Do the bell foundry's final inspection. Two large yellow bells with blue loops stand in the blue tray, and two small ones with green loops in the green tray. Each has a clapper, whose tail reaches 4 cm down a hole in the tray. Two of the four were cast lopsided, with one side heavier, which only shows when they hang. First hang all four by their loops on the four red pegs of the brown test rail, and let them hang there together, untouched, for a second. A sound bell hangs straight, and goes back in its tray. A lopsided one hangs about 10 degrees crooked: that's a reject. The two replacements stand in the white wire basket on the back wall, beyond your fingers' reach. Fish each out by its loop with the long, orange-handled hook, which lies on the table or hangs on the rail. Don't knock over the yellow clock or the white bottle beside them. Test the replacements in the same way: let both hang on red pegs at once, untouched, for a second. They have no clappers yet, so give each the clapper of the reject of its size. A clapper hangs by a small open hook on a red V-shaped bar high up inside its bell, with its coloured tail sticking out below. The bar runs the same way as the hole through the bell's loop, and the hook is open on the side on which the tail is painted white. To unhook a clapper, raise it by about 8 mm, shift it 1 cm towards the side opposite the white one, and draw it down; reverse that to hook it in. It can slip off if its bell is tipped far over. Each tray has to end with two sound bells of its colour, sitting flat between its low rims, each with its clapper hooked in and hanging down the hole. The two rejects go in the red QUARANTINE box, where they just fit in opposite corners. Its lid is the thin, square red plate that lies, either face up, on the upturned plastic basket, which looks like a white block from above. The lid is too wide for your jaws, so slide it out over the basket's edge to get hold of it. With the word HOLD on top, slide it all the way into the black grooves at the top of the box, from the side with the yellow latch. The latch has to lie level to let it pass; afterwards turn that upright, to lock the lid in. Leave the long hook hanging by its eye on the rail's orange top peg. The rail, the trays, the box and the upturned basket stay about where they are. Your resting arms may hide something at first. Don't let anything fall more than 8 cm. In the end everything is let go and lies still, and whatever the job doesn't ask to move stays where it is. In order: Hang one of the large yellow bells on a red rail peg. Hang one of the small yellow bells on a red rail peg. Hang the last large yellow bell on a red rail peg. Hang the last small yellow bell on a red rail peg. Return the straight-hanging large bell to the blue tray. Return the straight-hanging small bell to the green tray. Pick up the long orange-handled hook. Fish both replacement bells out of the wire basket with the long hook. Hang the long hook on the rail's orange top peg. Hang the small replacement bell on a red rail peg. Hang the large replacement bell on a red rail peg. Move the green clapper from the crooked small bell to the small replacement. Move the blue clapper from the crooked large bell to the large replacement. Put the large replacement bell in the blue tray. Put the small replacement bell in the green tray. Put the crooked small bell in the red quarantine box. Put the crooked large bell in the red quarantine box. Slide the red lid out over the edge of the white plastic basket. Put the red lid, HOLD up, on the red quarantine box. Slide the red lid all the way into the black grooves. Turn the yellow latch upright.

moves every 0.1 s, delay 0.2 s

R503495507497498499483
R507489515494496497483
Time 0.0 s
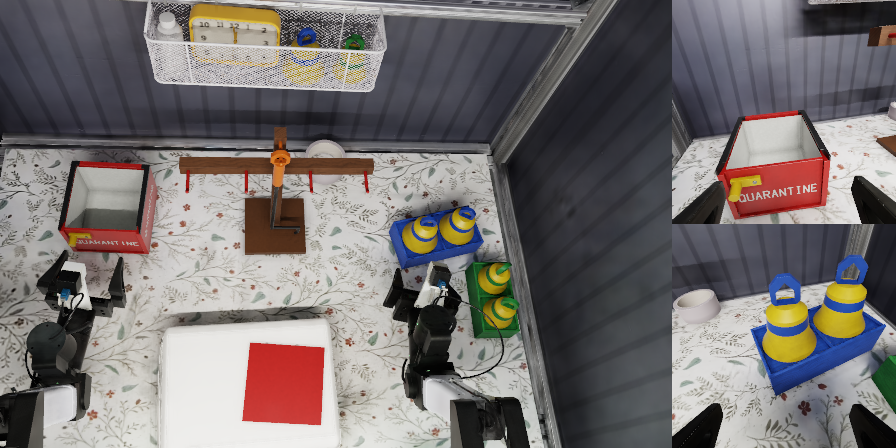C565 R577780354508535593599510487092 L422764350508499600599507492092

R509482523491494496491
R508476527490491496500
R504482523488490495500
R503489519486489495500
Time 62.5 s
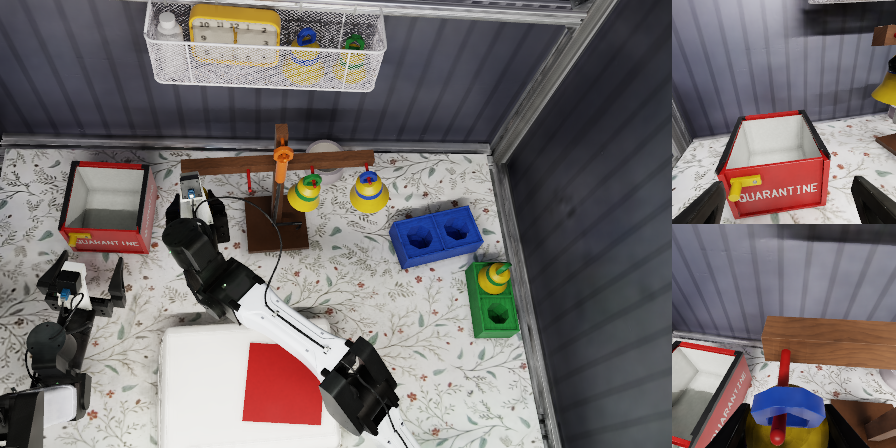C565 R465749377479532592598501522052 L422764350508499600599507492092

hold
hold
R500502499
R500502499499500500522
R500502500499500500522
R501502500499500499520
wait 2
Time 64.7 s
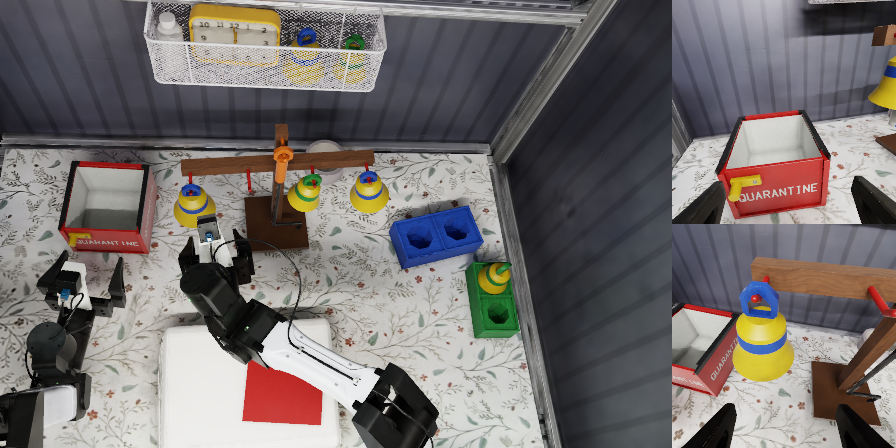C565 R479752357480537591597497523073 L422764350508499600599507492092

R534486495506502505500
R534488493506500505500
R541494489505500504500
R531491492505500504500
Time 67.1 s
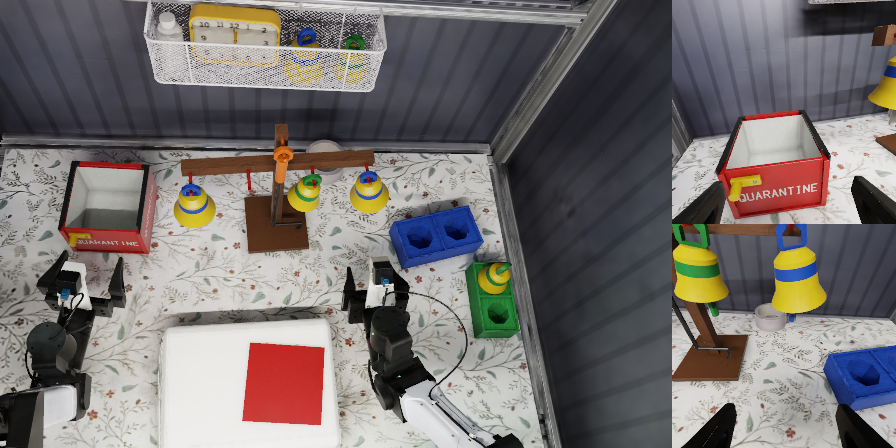C565 R550765350489529595599499512073 L422764350508499600599507492092

R523497491506496501500
R523497491507495501500
R534501489506497501500
R523499490505497500500
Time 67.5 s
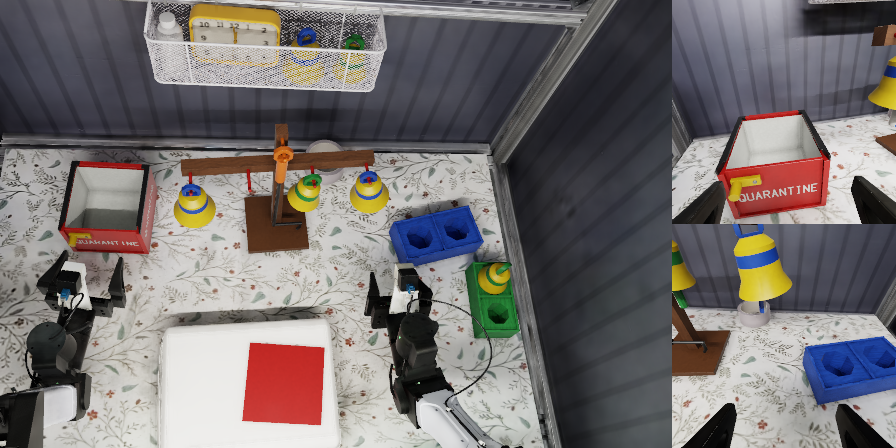C565 R562767349491528596600499510073 L422764350508499600599507492092

R519496491506495500500
R521497491507494500500
R533502489507496500500
R520501491505496499500
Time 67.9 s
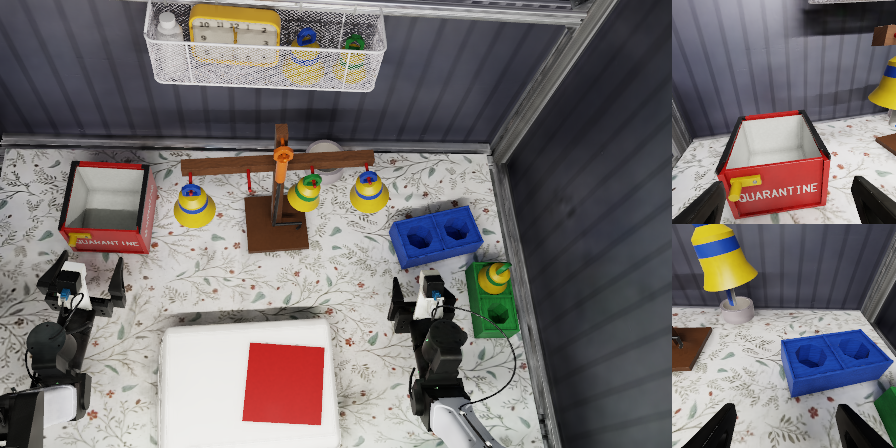C565 R574769347493526596600500507073 L422764350508499600599507492092

R515502491505494499500
R517500492506493499500
R531505489505496499500
R519503491504496499500
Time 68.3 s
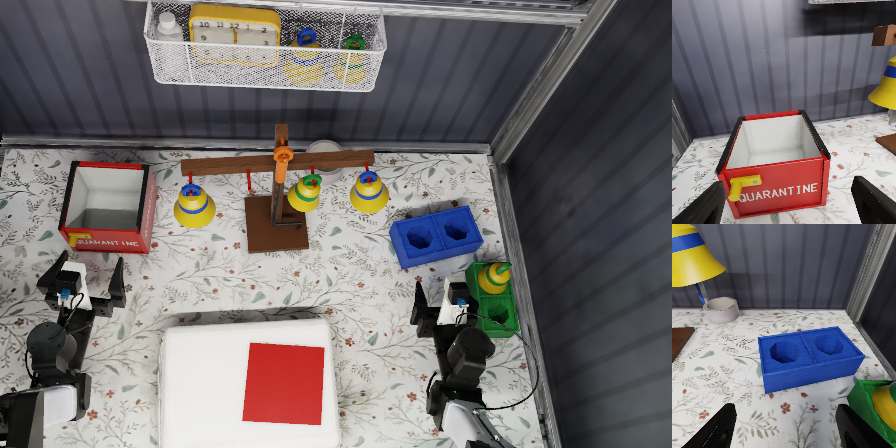C565 R585771346494524597600500506073 L422764350508499600599507492092

R514501491505494498500
R516500492506493498500
R529505490505495498500
R520500493505496498500
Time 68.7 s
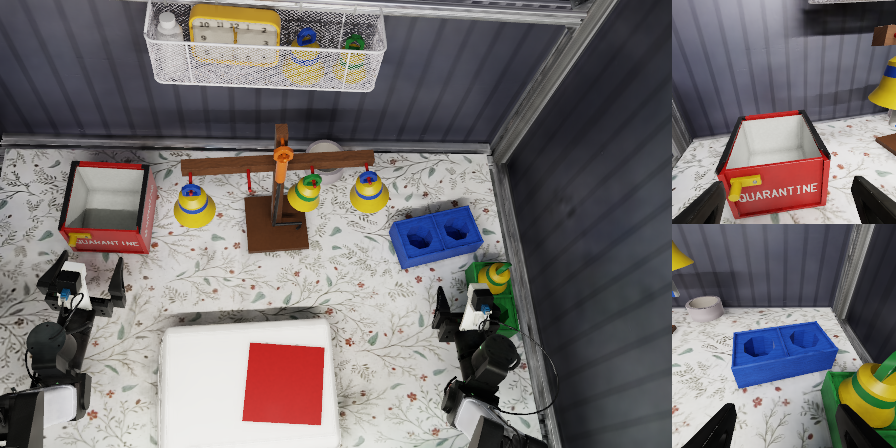C565 R596774345495523597600501505073 L422764350508499600599507492092

R518494496507494497500
R517491498508494496500
R523495496506495497500
R519497495505496497500
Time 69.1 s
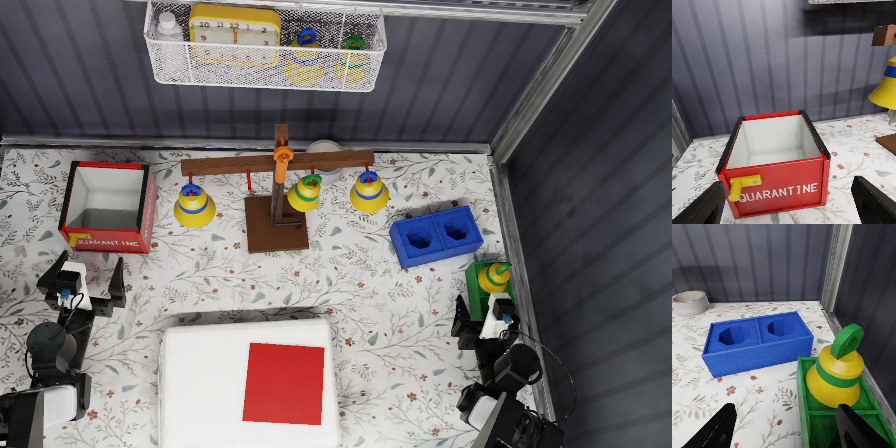C565 R607778343496522597600502504073 L422764350508499600599507492092

R509495497505495497500
R505496497504495497500
R504496498504496497500
R505496498504496497500
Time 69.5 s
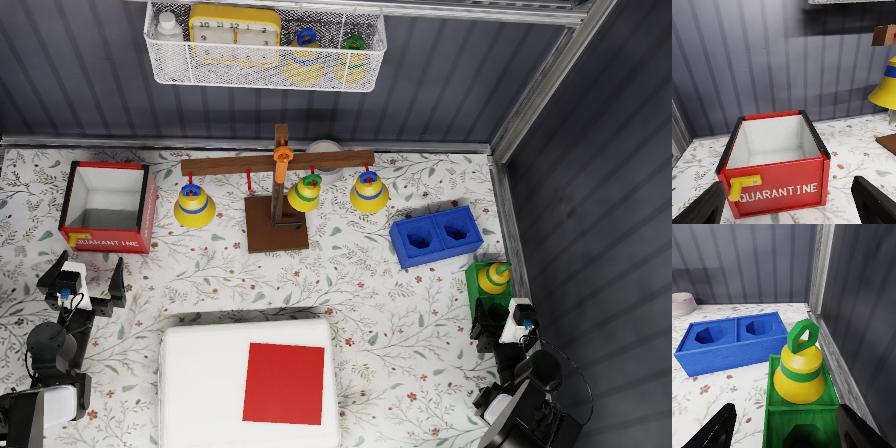C565 R615779342496520598600502504073 L422764350508499600599507492092

R505496497503497498500
R504496497503497498500
R502496498502497498500
R502499498502497498500
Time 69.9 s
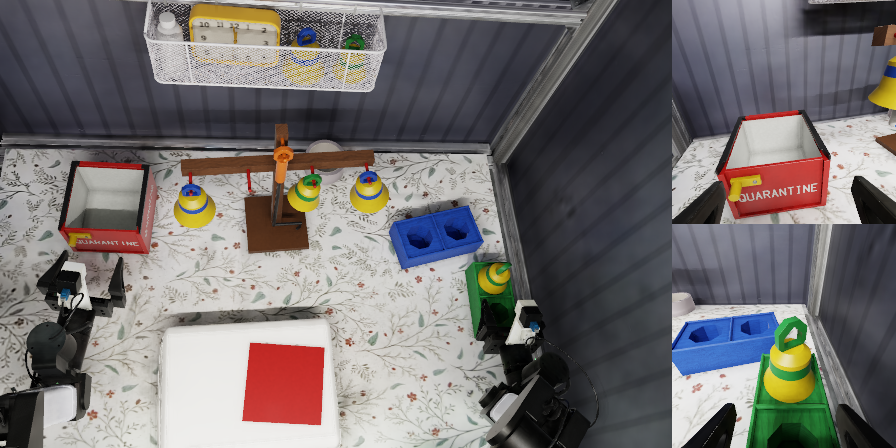C565 R618779342495518598600501505073 L422764350508499600599507492092

R501499497502498499500
R499500497
R497497498
R496496499501498498500
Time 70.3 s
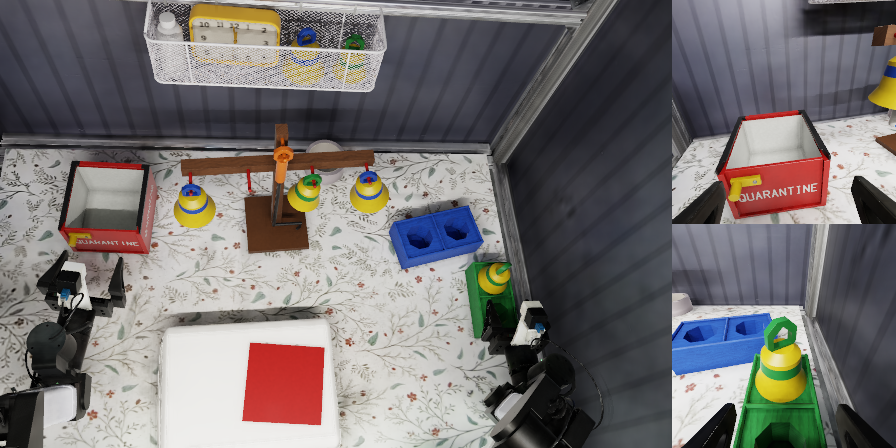C565 R620779342495518598600500505073 L422764350508499600599507492092

R496496499
R495497498
R495497498
R495497498
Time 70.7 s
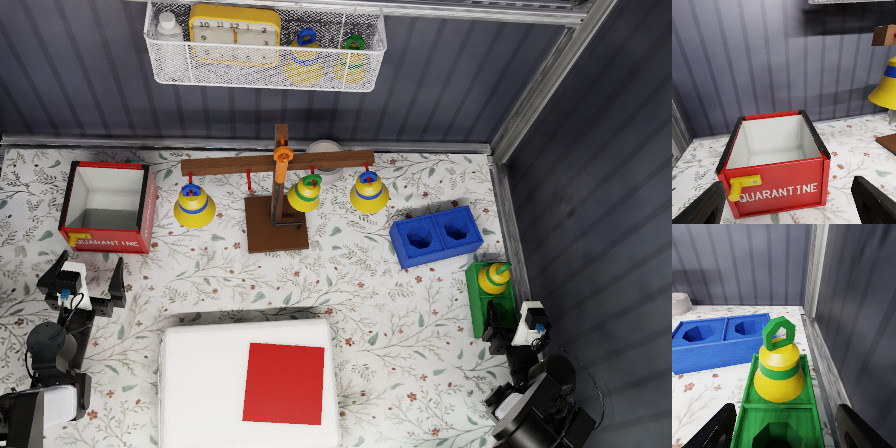C565 R621779342495518598600499505073 L422764350508499600599507492092

R496498498
R496498498
R497500498
R498500499
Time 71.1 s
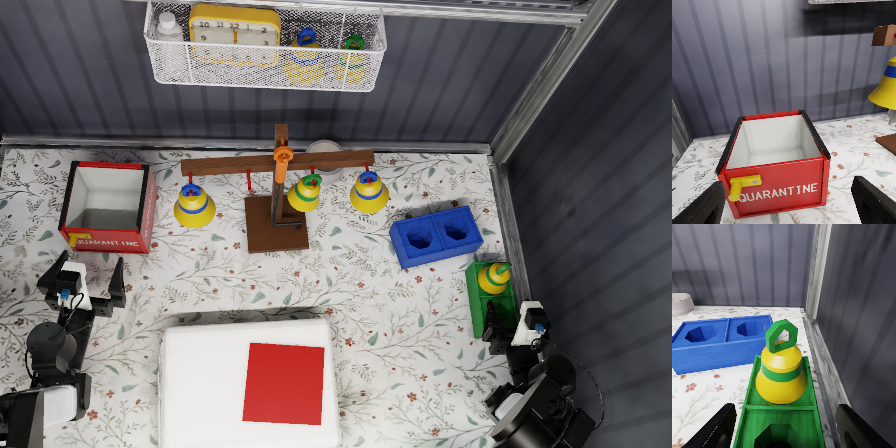C565 R620778342494517598600499506073 L422764350508499600599507492092

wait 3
R499503512500500501500
R497504525500499502500
R498506538
R502507546
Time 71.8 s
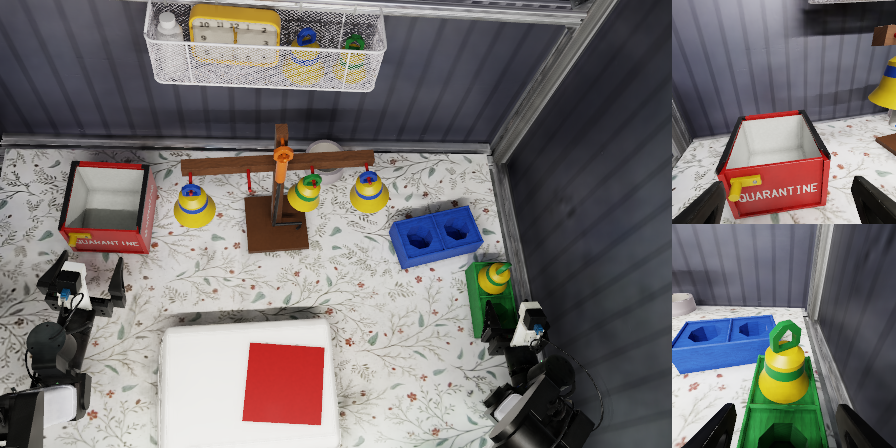C565 R618779343492517598600499508073 L422764350508499600599507492092

R507507542500504502500
R508506537500505501500
R509504523500505501500
R509504513500505501500
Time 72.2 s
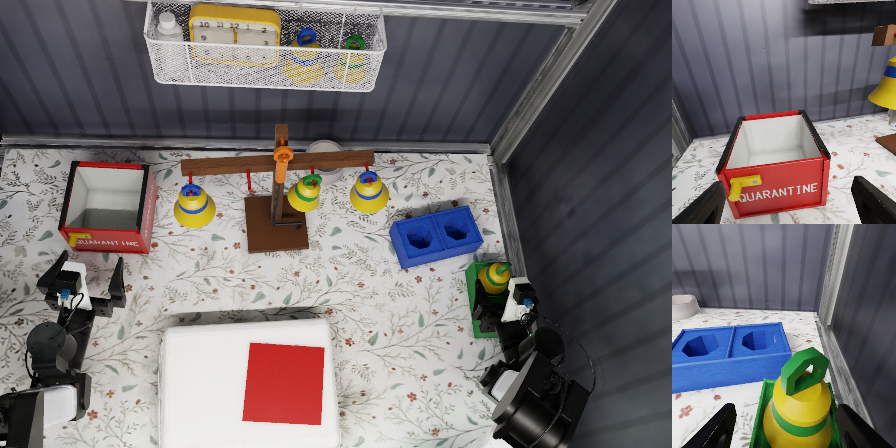C565 R616780356489517598599499511073 L422764350508499600599507492092

R508505506500504502500
R506506504499503502500
R505505505500503502500
R505503505
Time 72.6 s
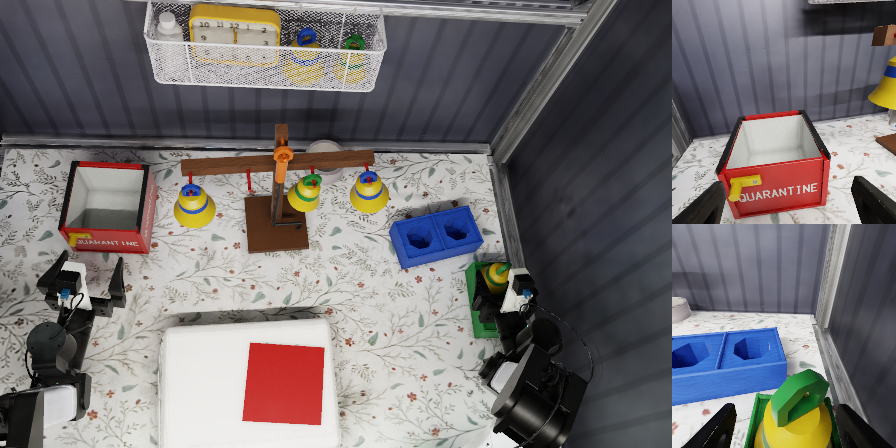C565 R616781358491517598600499510073 L422764350508499600599507492092

R505502504
R502499503
R501498502501500499460
R500498501501500499460
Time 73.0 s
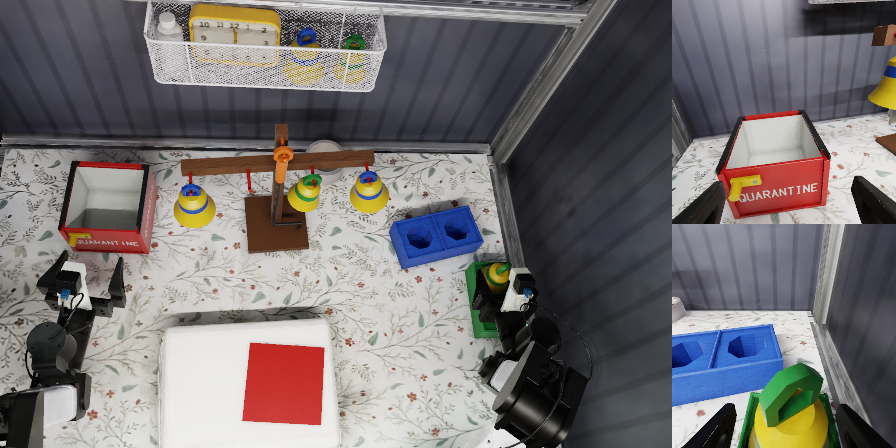C565 R618782359493518598600501507073 L422764350508499600599507492092

R500500500500500499460
R499500500500499500460
R499500500500499500460
R499500500500499500460
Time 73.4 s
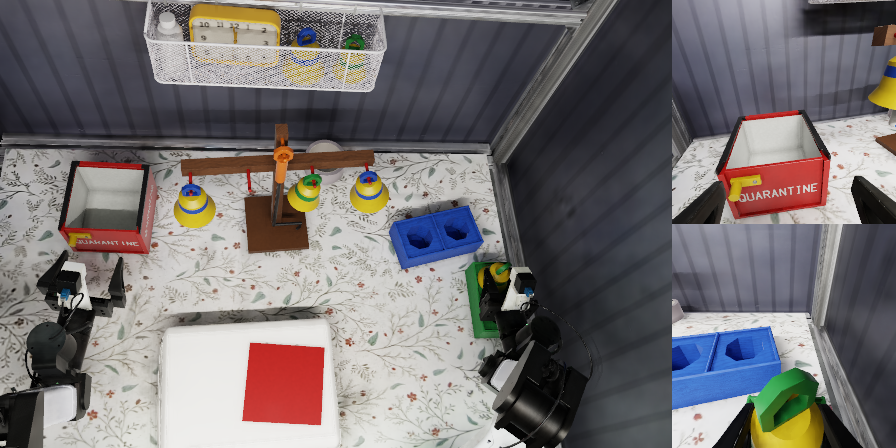C565 R618781359493517598600501507046 L422764350508499600599507492092

R500493500
R500486500
R500472500
R500457500
R500441500
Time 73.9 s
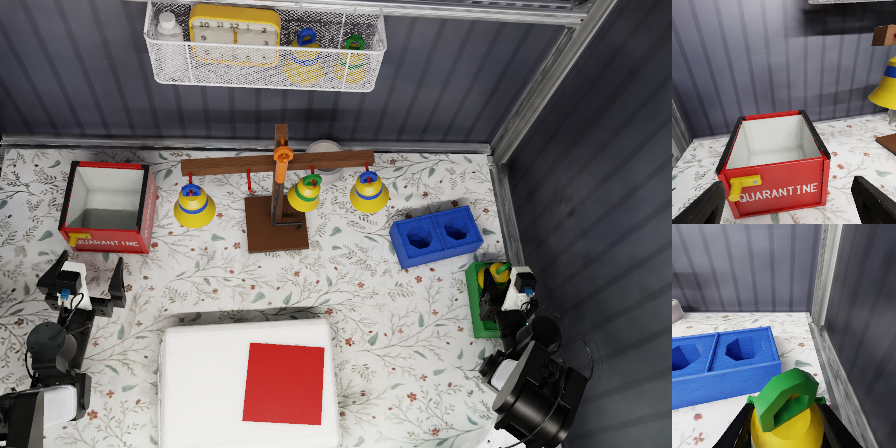C565 R618781359493519598600502507046 L422764350508499600599507492092

R500436499
R489453488
R479473476497500501490
R472490469496500503490
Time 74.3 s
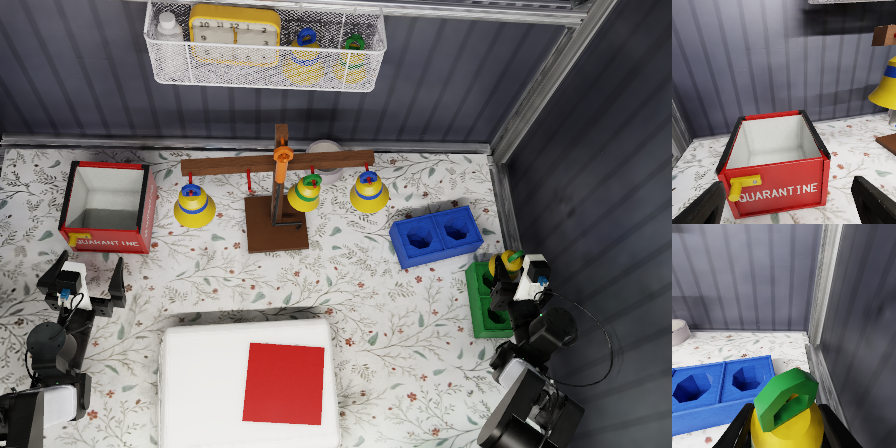C565 R618760360494514599600498507046 L422764350508499600599507492092

R465499470495501503490
R462499474497501502490
R460496476498502501490
R475497483499503501490
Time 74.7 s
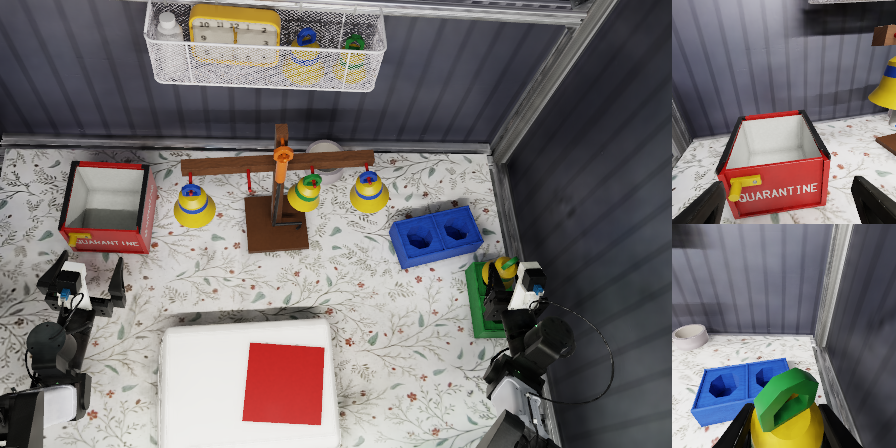C565 R607757351492516598600499508046 L422764350508499600599507492092

R476498490498505501490
R473500497498507502490
R472502497498506502490
R472499498499507502490
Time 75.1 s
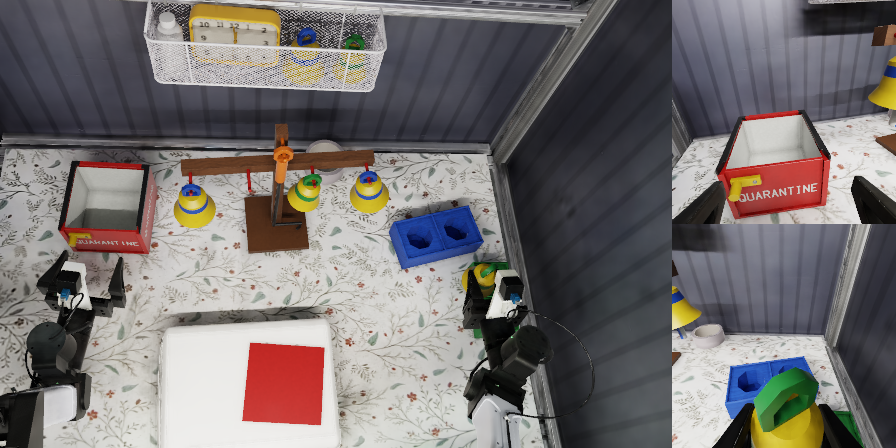C565 R596755348493516598600499508046 L422764350508499600599507492092

R475498500499510501490
R482499499499509501490
R480498499500509501490
R481498500500511501490
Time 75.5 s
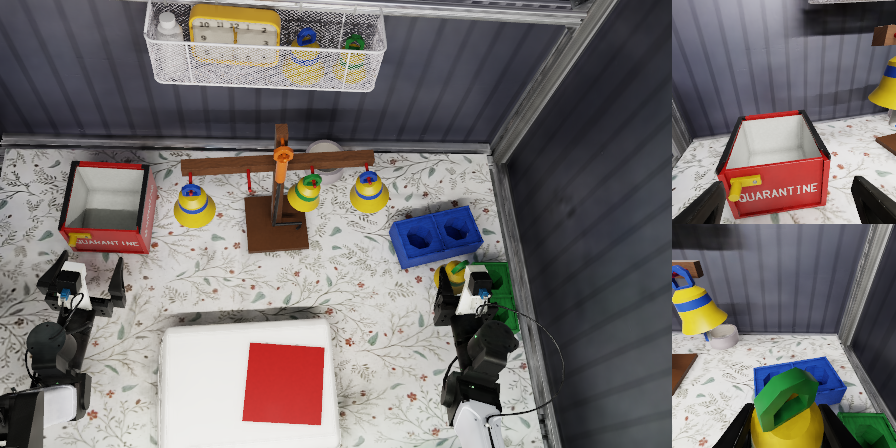C565 R582754349492517598600500508046 L422764350508499600599507492092

R484498499500509501490
R481496500501509500490
R482493501501511500490
R483492502502509500490
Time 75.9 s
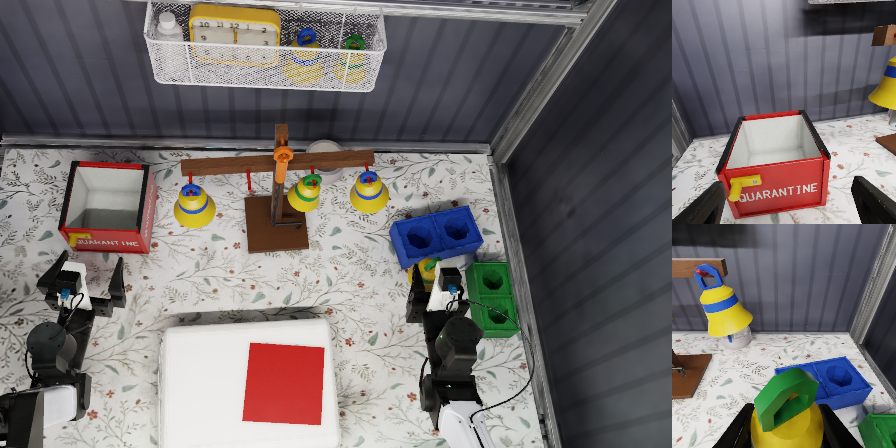C565 R574755349496519598600500504046 L422764350508499600599507492092

R480489504502509501490
R481486506503511501490
R480484506504510501490
R477484506504510501490
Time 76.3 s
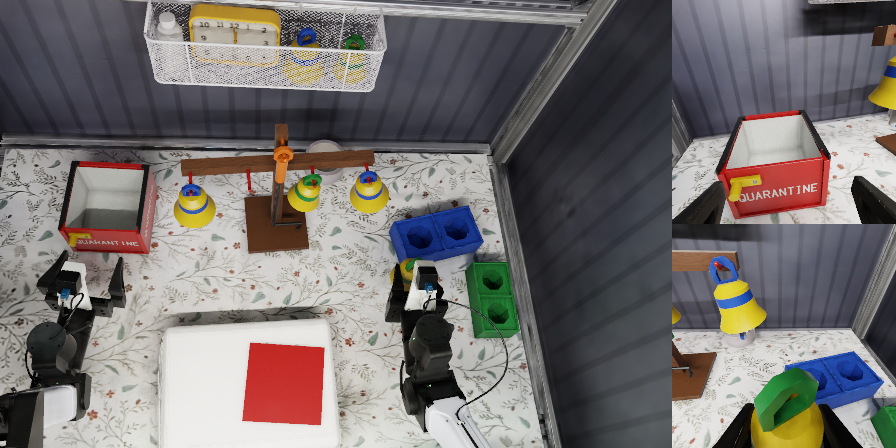C565 R563756349500521598600499500046 L422764350508499600599507492092

R478485506504512502490
R474483507504511502490
R472483507504511502490
R474484507504512502490
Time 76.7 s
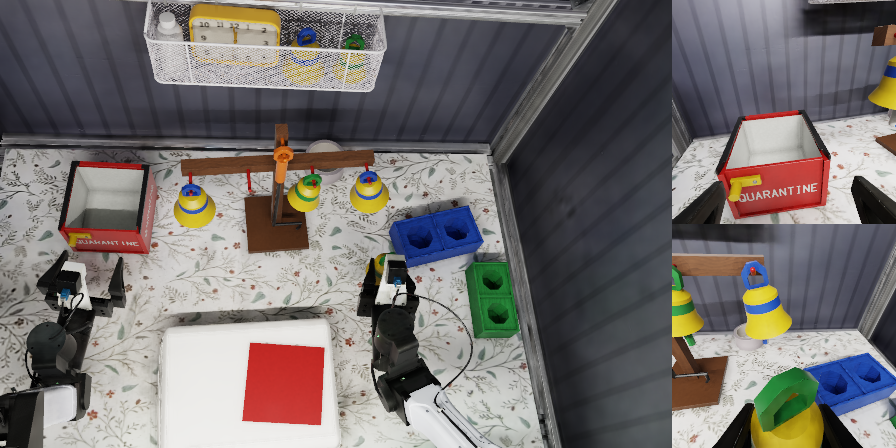C565 R550755351503521598600498498046 L422764350508499600599507492092

R471486507503512502490
R483489504502510502490
R483489503502510502490
R481489504502510502490
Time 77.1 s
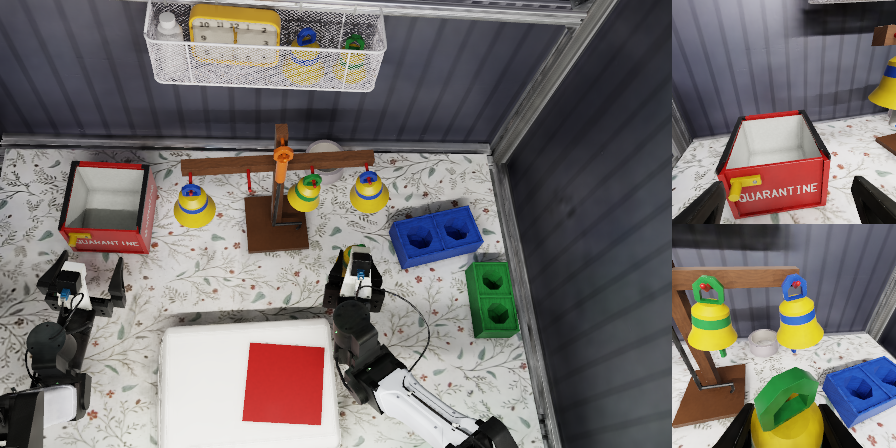C565 R536752353507519598600499493046 L422764350508499600599507492092

R470489506502510501490
R478491503501507501490
R481492503501508501490
R480492504501509501490
